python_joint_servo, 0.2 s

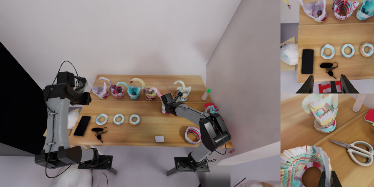R joints 26 96 59 -24 44 51, 386 -247 124, 62 -46 -63, -60 -80 0, 11. L joints 12 77 99 -84 7 12, 276 349 320, 47 -2 -88, -4 -100 1, 46. Camera -120 24 881, 63 1 -78, 2 -100 1
right.servo_j([0.458, 1.676, 1.031, -0.423, 0.761, 0.899])
right.gripper.move(0.011)
left.servo_j([0.209, 1.347, 1.723, -1.470, 0.118, 0.216])
left.gripper.move(0.046)

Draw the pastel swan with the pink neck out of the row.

right.servo_j([0.451, 1.702, 1.028, -0.423, 0.750, 0.906])
right.gripper.move(0.010)
